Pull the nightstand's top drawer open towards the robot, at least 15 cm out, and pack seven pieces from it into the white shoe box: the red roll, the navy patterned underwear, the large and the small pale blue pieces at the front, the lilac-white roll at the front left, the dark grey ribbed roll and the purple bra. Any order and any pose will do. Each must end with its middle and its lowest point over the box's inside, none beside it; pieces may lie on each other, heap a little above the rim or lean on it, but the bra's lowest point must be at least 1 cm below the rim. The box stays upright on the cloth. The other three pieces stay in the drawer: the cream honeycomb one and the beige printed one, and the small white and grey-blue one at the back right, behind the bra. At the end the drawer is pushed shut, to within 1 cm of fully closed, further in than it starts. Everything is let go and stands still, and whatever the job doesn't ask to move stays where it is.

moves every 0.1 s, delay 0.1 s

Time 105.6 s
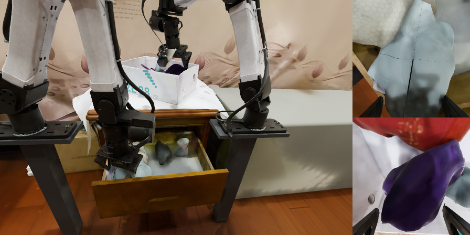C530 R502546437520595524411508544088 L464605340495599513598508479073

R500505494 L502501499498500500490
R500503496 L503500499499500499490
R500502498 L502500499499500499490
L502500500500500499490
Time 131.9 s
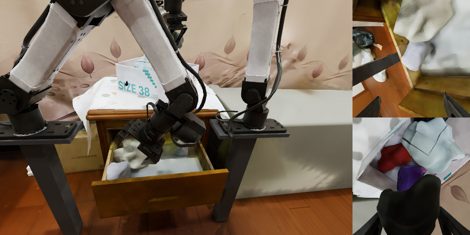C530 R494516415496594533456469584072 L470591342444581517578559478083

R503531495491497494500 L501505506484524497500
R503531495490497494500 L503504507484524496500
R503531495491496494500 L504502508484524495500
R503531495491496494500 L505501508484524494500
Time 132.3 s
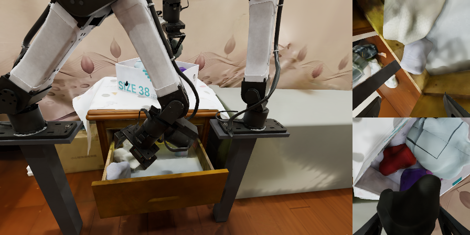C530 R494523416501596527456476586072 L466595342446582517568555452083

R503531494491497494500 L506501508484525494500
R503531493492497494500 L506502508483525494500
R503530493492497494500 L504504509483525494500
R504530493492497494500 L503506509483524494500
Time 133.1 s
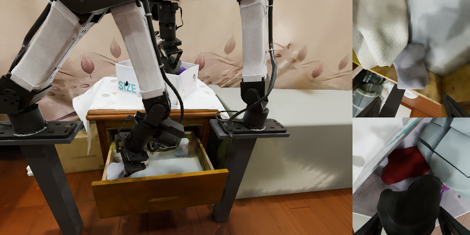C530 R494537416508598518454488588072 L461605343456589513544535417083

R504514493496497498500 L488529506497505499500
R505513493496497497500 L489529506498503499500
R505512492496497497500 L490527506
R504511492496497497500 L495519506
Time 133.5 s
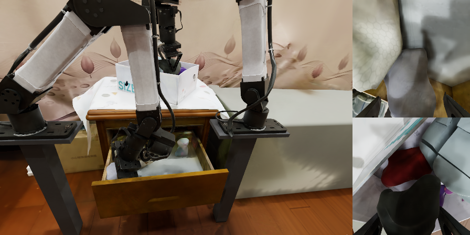C530 R494539416508598518454488588072 L455615344456589513541533415083

R504512493496497498500 L498513506
R504511493496497498500 L502507505
R505511492496497497500 L502505505
R505510492496497497500 L503503505
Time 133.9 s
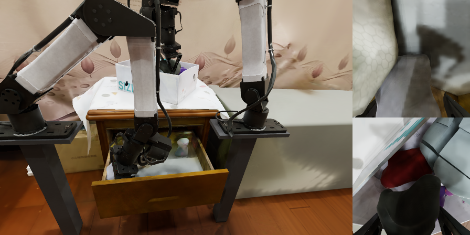C530 R493540416508598518454488588072 L454618344456589512541532415083

R505510492496498497500 L504503505
R505509493496498497517 L504503505500500498495
R505509493496498497517 L504502505500500498495
R505509493497497498510 L503501504500500498490
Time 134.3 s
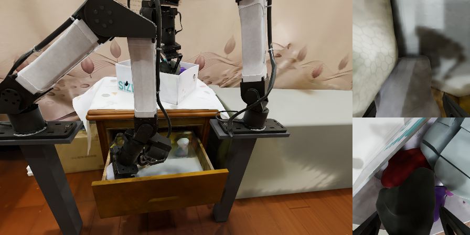C530 R494540416508598517454488588087 L454618344456589512541532415079

R505508493497498498500 L502501502500501499490
R504506494497498498500 L503500501500501499490
R501502496 L503500501500500499490
R501501496 L503500501501500499490
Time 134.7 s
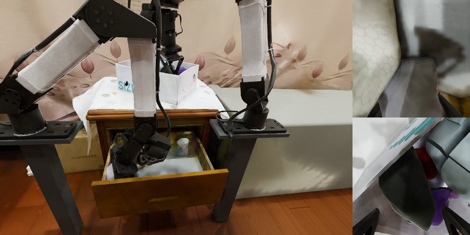C530 R494542415509598516453490588088 L454618345456589512541532414063

R501501497 L503500501500500499490
R501501498 L503500500500500499490
L502500500500500499490
L502500500500500499490
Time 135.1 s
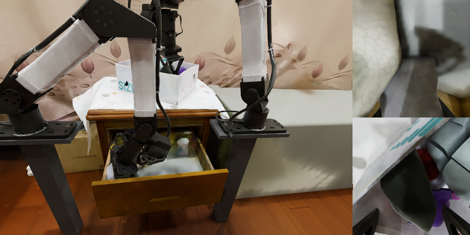C530 R494542415509598515452491588088 L454618345456589512541532414053

L502500500500500499490
L501500500500500500495
L501500500500500500495
R499493499 L506491499500500500495
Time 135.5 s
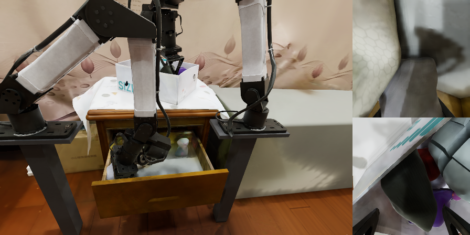C530 R495542415510598515452491588088 L454618345456589513540532414051

R499486498 L510483498500500499490
R496479501503499504500 L517470496500500499490
R491473505507499509500 L522460495500499498490
R491471506508499510500 L523463495500499497490
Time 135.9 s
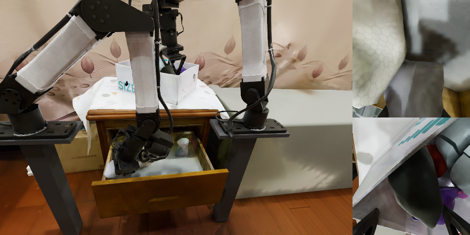C530 R497541413513598513452495588088 L456612345454588513540533414044

R492468505509499511500 L525463494500499496490
R493470505510499512500 L522460492500499498490
R494473505510499511500 L522459492500499497495
R497479503508499508500 L521469493500499496495
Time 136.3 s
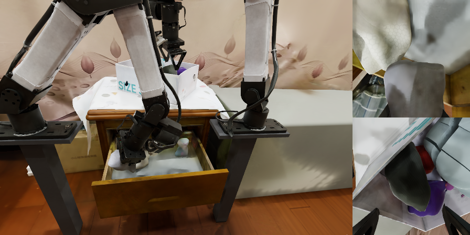C530 R495535414504598519453485587088 L461602345454588513539533414043

R498483502506499506500 L518473494500499496495
R498485502506499506500 L514475493500499498505
R498485502506499506500 L514475493
R499484502506499506500 L515477493500499497500
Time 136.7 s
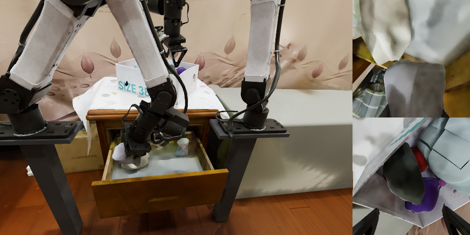C530 R495532414499597523453479586088 L465594344455588514539533414043

R499485502506499505500 L512479494500499497500
R499487502505499504500 L510481494500499497500
R498487502505500504500 L510482494500499497500
R498488502505500504500 L510483494
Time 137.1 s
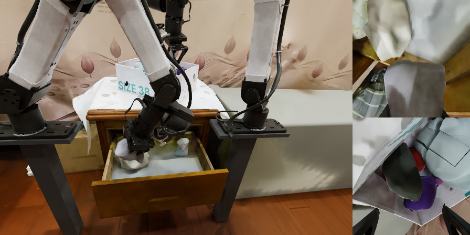C530 R495531414496597525453476585088 L467591344455588514539533414043

R498487502505500505500 L510483494
R498487502505500505500 L509483494
R499487502505500504500 L508485494
R499489502504500503500 L507488495
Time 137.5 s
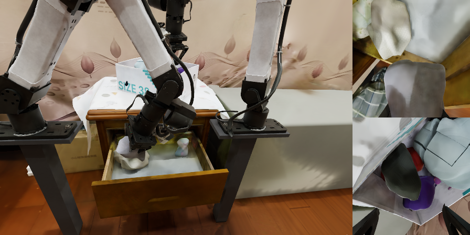C530 R495530414495596526453475585088 L468589344455588514539533414043

R499490502504500503500 L506489495
R498490502504500503500 L505490495
R498490502504500503500 L505490495
R499491502503500502500 L505490495
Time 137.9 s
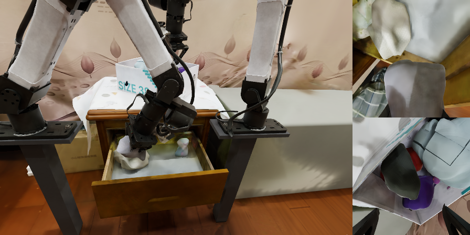C530 R495529414494596527454473584088 L469588344456589514539533414043

R499494501 L505492496
R499497501 L503495497
R499497501 L501498498
R499498501
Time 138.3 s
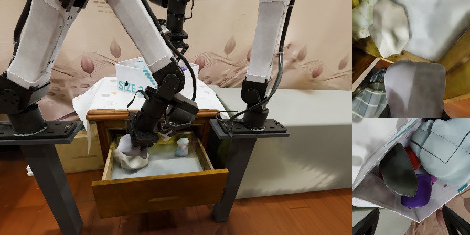C530 R495528415493596529454471584088 L470586343457590513541532414043

R499498501
R498498500
R498498500
R499498500
R499498501
R499498501
R499498501
R499498501
R499498501
R499498501
hold
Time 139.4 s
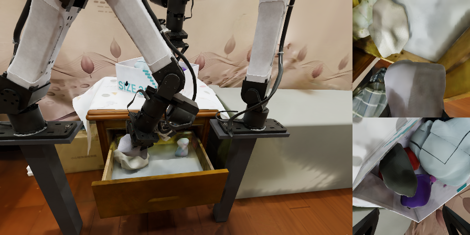C530 R495527415492595529454471584088 L470586342457590513541532415043

hold
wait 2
R514498497500501502495 L497486505503495496500
R528496493500502503495 L495472509506490491500
R527499492 L494474508506490492500
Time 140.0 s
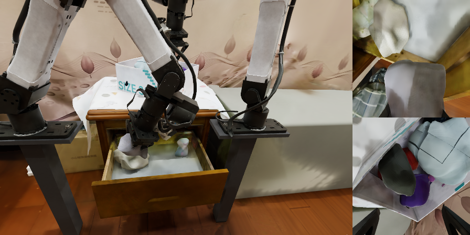C530 R496526414491595531454469583085 L471583342460591513543531415042

R532504490498503501492 L491472512507487491500
R535512485496503500495 L486473516509484492500
R530513487496502500500 L486478516508486494500
R528511484497502501492 L489475518509486492500
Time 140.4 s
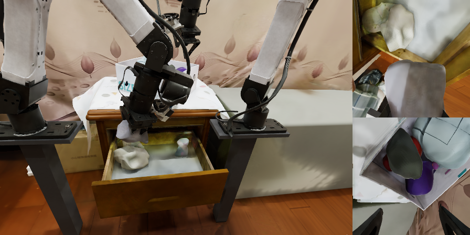C530 R507522411487593534459464584078 L471570345472595514559528424042

R531514479497502501495 L486474521509484493500
R526515482496502500500 L486480519508487495500
R524515479497502501492 L489477521508485493500
R525520474496503501495 L486476523508484493500
